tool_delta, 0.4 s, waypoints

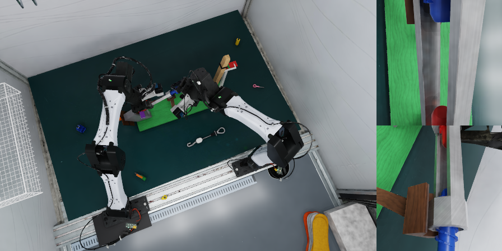R -43 905 374, -71 63 32, -53 -78 35, 62. L -166 955 335, 44 90 2, 28 -12 -95, 28. Camera 1093, 0 97 25, 100 0 0

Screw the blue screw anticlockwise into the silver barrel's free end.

R497503496497498500500 L500500500500500500472
